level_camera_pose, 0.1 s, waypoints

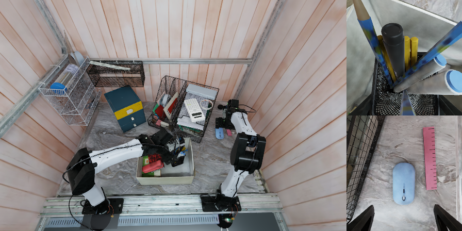R 327 781 546, 4 94 35, 100 -1 -10, 84. L 0 763 346, 50 85 17, 38 -4 -93, 76. Camera 886, 0 77 63, 100 0 0
R582695387504594535600499490084 L500691337550585517538496407076

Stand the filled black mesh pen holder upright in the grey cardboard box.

R582695387504594535599499490085 L504688340555580524540499408034
